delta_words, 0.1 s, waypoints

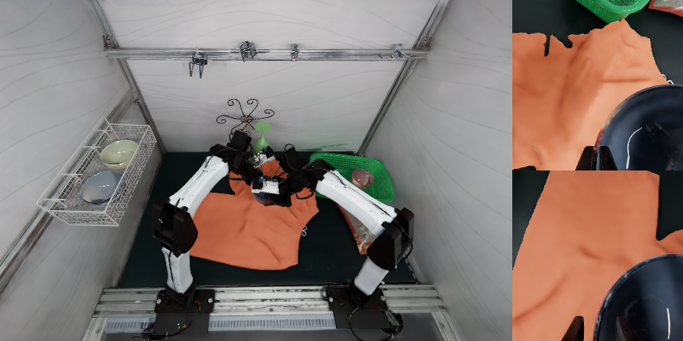R 46 646 410, -59 81 6, -3 -9 100, 26. L 24 642 514, 58 78 23, 46 -8 -88, 7. Camera 877, 1 76 65, 100 -1 0

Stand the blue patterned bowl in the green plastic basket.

R right 2 down 5 near 1 tipnear 1 cw 1 tipright 1 close 26 L left 1 up 4 tipaway 1 close 7
